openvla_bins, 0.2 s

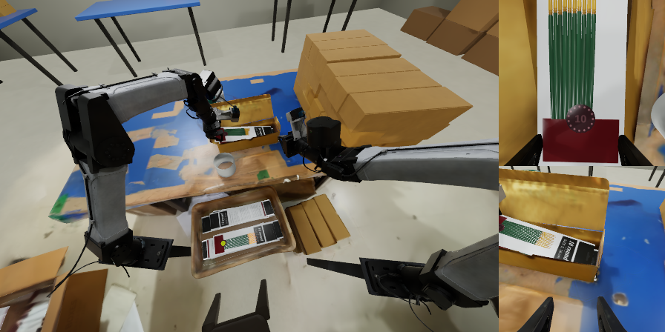R 136 -113 530, -36 -47 80, 91 -38 19, 43. L -132 -148 615, 19 36 91, 21 89 -40, 73. Camera 528, -4 -52 -85

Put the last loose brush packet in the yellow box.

128 128 128 128 128 128 115 129 129 129 127 128 128 231
